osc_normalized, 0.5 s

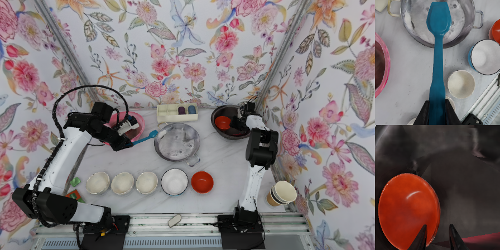R 543 -362 63, 52 22 -82, -18 -92 -36, 30. L 280 197 254, 23 -40 -89, -76 -64 9, 19. Camera -125 -64 872, 64 0 -77, -1 -100 0

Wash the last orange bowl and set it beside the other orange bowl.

[0.061, 0.025, -0.096, -0.003, -0.006, 0.004, 0.35, 0.000, 0.000, 0.000, 0.000, 0.000, 0.000, 1.00]
